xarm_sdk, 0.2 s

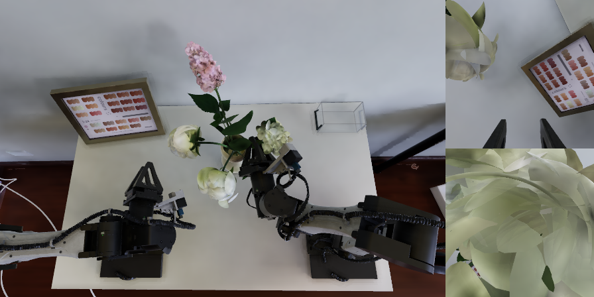R 248 -54 216, 99 16 5, 15 -69 -71, 13. L 174 220 225, 99 -1 -11, -8 60 -80, 36. Camera -4 -2 910, 32 4 -95, 0 -100 -4
right.set_servo_cartesian([247.5, -53.7, 215.6, -85.9, -44.5, -83.5])
right.set_gripper_position(119)
left.set_servo_cartesian([173.7, 220.5, 225.5, -97.9, 36.4, -95.2])
left.set_gripper_position(322)

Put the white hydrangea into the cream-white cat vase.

right.set_servo_cartesian([248.2, -54.5, 216.4, -86.1, -45.0, -83.9])
right.set_gripper_position(127)
left.set_servo_cartesian([173.7, 220.6, 225.7, -97.8, 36.3, -95.0])
left.set_gripper_position(328)
